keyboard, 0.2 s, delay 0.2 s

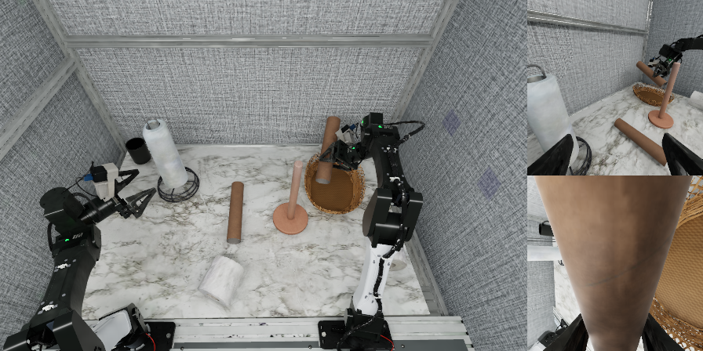R 216 690 613, -62 72 32, 76 64 3, 49. L -325 574 436, 71 1 70, 70 -2 -71, 90. Camera 882, 0 78 62, 100 0 0

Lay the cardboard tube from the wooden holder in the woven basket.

R> d3 f18 s1 k4 e1 x3
